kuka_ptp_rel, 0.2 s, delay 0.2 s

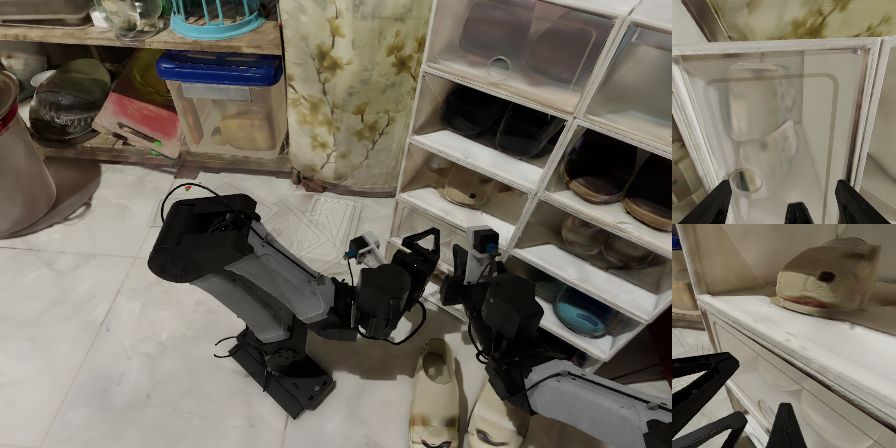R joints 62 111 61 43 12 1, 296 159 193, 64 75 -12, 76 -65 0, 0. L joints -50 63 9 50 -58 -89, 275 205 185, 99 14 -3, 4 -7 100, 76. Camera -196 5 786, 50 45 -74, 67 -74 0

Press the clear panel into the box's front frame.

R: PTP_REL {A1 -0.11, A2 -0.02, A3 -0.05, A4 0.01, A5 -0.35, A6 0.43}
L: PTP_REL {A1 -0.06, A2 0.31, A3 -0.09, A4 0.59, A5 -0.18, A6 0.17}
L: GRIP(75.6)
